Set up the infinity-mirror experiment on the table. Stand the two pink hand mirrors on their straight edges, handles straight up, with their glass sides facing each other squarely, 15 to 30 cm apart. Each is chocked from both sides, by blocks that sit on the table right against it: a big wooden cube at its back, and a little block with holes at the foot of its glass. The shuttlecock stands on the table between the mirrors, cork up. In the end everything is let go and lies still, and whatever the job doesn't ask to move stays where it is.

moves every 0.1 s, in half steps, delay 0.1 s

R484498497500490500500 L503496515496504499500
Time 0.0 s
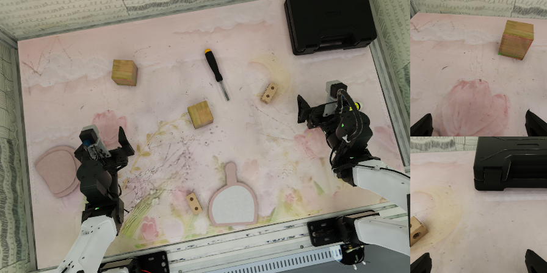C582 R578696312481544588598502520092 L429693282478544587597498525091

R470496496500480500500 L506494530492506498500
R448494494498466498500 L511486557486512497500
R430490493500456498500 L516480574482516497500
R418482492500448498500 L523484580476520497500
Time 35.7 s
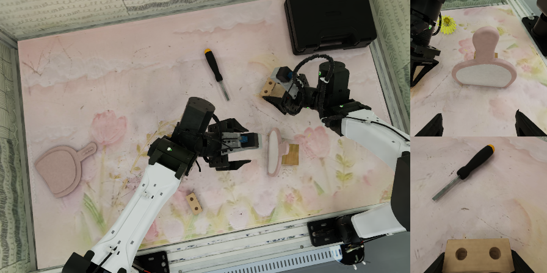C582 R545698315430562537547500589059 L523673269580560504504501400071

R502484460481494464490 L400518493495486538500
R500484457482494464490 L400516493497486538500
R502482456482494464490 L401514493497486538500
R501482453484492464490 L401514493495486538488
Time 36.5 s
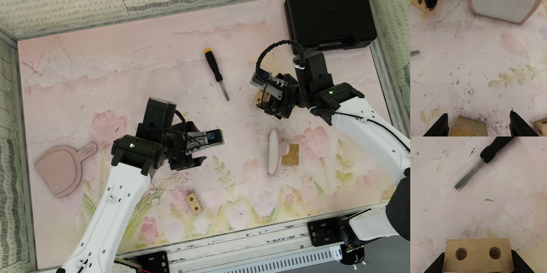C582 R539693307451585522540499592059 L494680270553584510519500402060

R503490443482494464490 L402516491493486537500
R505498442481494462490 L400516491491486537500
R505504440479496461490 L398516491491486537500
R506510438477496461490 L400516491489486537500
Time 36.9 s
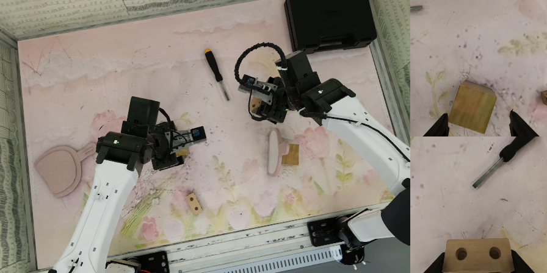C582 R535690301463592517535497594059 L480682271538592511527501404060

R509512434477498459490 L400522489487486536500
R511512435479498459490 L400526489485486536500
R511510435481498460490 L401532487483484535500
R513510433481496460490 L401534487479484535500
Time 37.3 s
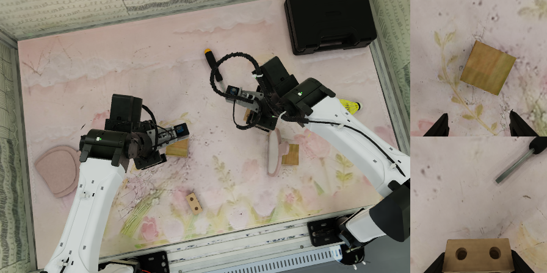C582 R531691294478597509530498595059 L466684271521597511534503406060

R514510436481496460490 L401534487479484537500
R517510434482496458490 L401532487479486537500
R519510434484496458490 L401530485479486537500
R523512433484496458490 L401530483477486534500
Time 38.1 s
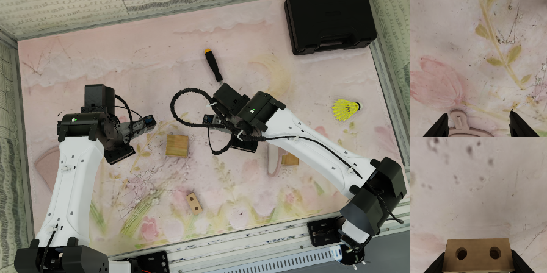C582 R526696278508600500521499598059 L437692273489599498548503412060

R543516447488490457490 L403524477473484535500
R544508462490494466490 L429516476477488526500
R545508468492494468490 L434514475477490524500
R548506471494492470490 L439512476477490522500
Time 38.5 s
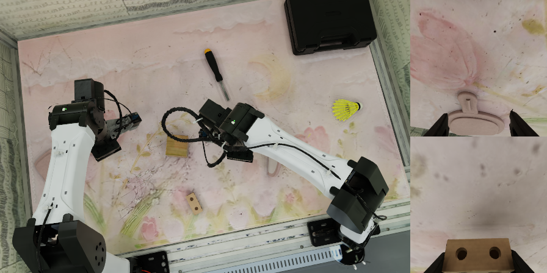C582 R528699273521598498516499599059 L426695273477597489552503415060

R548508471492492470490 L439514478477488522500
R546508470491492472490 L454512475481490517500
R550510471489492471490 L460510474481490515500
R552508473491494474490 L464506475483490513500
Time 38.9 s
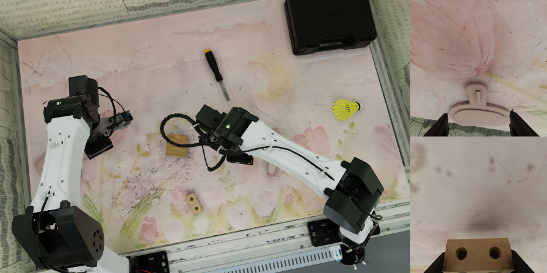C582 R528700272526597499513497599059 L419696273470594484555503416060

R552508475491492474490 L464508477483490513500
R550508475491492474490 L466510475481490513500
R547506477490492476490 L470508474482490511500
R548506475490492476490 L472506474484492511500
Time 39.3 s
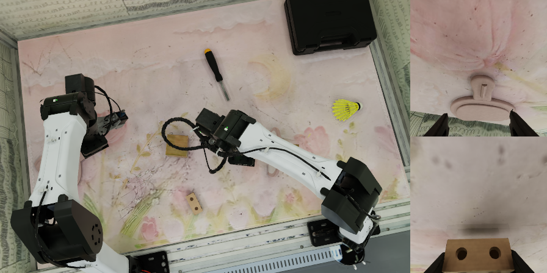C582 R530702271530595500511497599059 L415697273467592480557503418060

R547504477490492476490 L473506472484492511500
R547504477490492476490 L474506475484492509500
R545502478490494478490 L480508476484492507500
R543500480490494480490 L485506475487492506500
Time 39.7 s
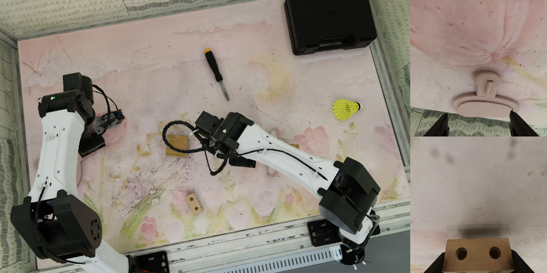C582 R532703270533594500510496599059 L412697273464591478558503418060

R540498481489494482490 L491506474487494506500
R540498481489494482490 L493504474487494504500
R538498481489494482490 L492504476487494504500
R538498481489496482490 L492506476489494504500
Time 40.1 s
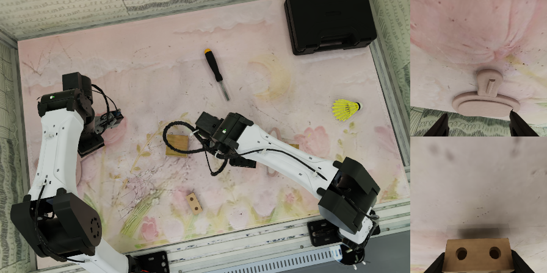C582 R532703270534594500509496600059 L412697273464590477558502419060

R536496482491496484490 L494506480491496504500
R527496485492498486490 L495504485493498503500
R518494491496498491490 L498504487494498501500
R509496496 L500504490
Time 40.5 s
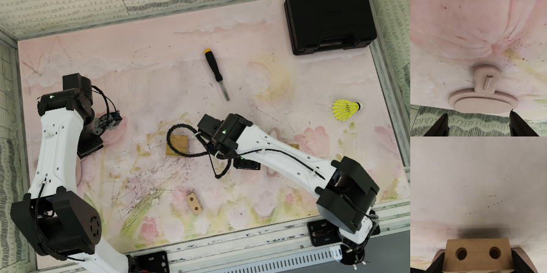C582 R536703268540591497507500600059 L411697271463589473560501420060

L501504494
hold
hold
hold
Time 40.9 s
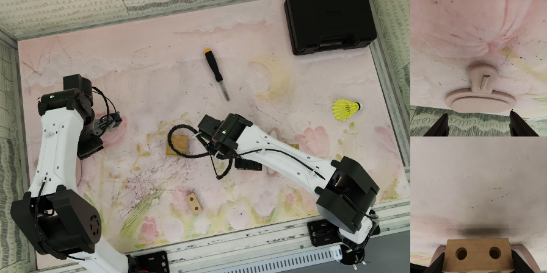C582 R537703268541591497507500600059 L410698270463588472560500420060

R510508500 L500508500
R522516500501502504490 L500514500
R530516502 L500518502
R527504509504500511490 L499522506
R520500512506502513490 L496530509
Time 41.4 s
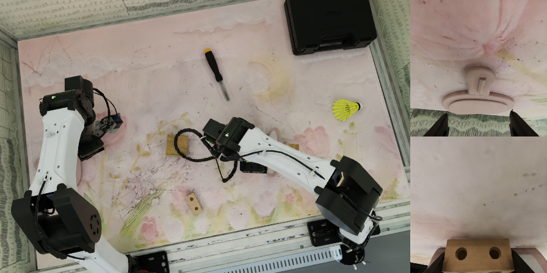C582 R543705266544590496506502600059 L411700269463588470560498420060

R514500513504502511490 L493534507
R506500509504502511490 L493532507
R502500509502502509490 L493526507
R502500509503502507490 L494522509506502501500
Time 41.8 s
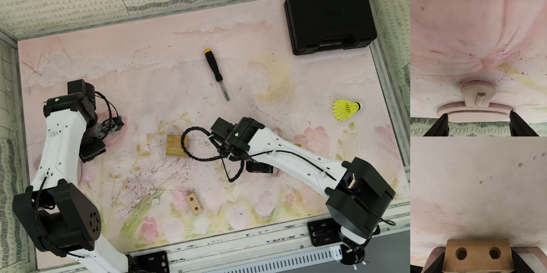C582 R545705266542591497506501600059 L410704268464588469561497421060

R502500509503502507490 L495520507506504501500
R502500509503502507490 L495520505
R502498509503504507490 L495518505
R502498509503504507490 L495514507506504501500
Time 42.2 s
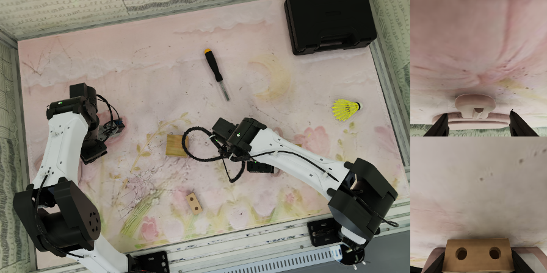C582 R545705266542591497505501600059 L410708267463588469561498421060

R502498509503504507490 L496508511506504501500
R502500509503504507490 L496504511504504499500
R498498508501502504490 L498504510504504499500
R495498505 L498504510504502499500
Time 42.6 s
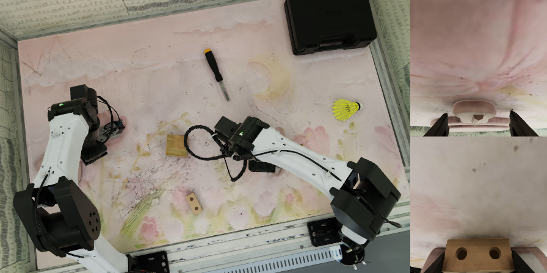C582 R547705267541591497506501600059 L410708267463588469561498421060

R493498503 L498504512504502499500
R493500503 L498504510504502499500
R493498503 L498504510504502499500
R493498503 L498504510506502499500
R493498503 L500504510
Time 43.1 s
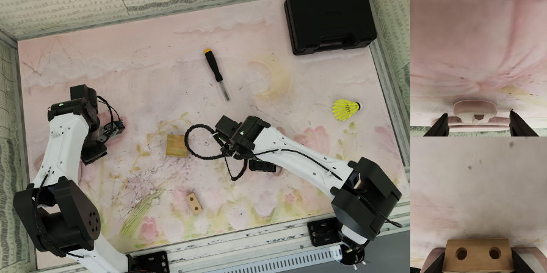C582 R547705267541591497506501600059 L409708267462587469560498420060

R493498503 L500504508
R493498503 L501504506
R493498503 L501502504
R495498503 L501502504
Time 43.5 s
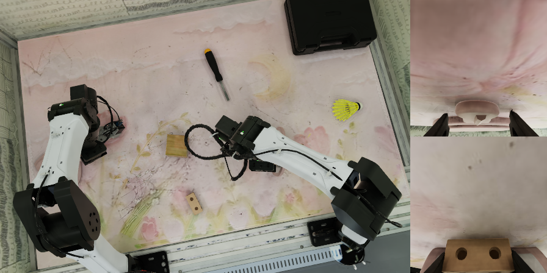C582 R547705267541591497506501600059 L409708267462587470560499420060

R495500503 L501502504
R496500501 L501502504
L501502504
L501502504
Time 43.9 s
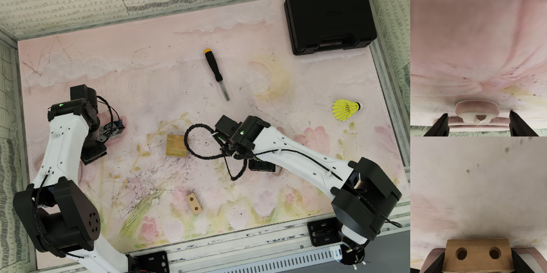C582 R546705267540592498506500600059 L409708267462587470560499420060

L501502504
L501502504
L501502504
R502498498500502500531 L501502504502500498460
R502500498500502500531 L501502504502500498460
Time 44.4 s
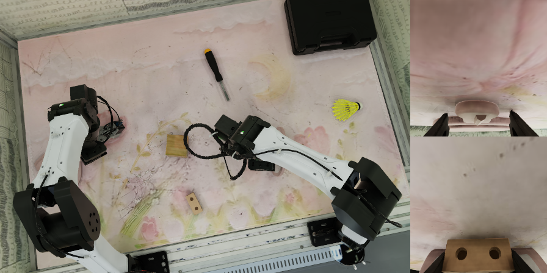C582 R546705267540592498506500600062 L409708267462587470560499420040

R502498498500502500526 L504502503503500496460
R503498496 L504502503503500496468
R505498497 L503502505503500496468
R505498497 L504502503503498496468
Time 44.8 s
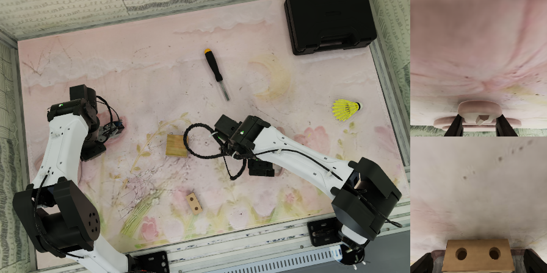C582 R545706267539592498506500600088 L409708267462587470559499420032

R505498497 L503502505
R484486499 L504488503
R464472499 L504474503
R458462504500512502500 L514460503508502489490
R467470502498524502500 L524446505516504483490
R488480498492538500500 L538428505521508474490
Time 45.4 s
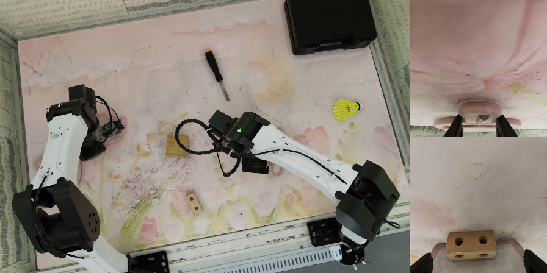C582 R538698270533594500511496599088 L409707268464589472560499420032

R496480499492546500500 L550418504524512468490
R501476506493552505500 L555416500523514466490
R502476511495556505500 L556420495521516465490
R508478510495556505500 L559424489517518465490
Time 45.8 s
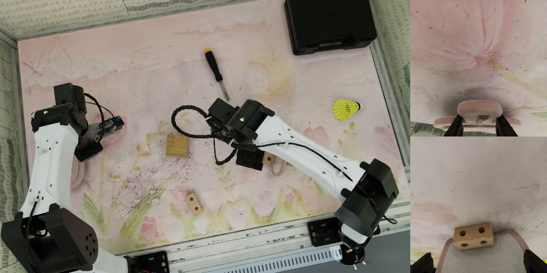C582 R536692273526596492537498593088 L416696271480597490554503416032

R510476512497556506500 L562426483515518462490
R514476513499556506500 L566428484515520462490
R515472517502556509500 L568426485516520460490
R521468520506556509500 L572426485514520460490
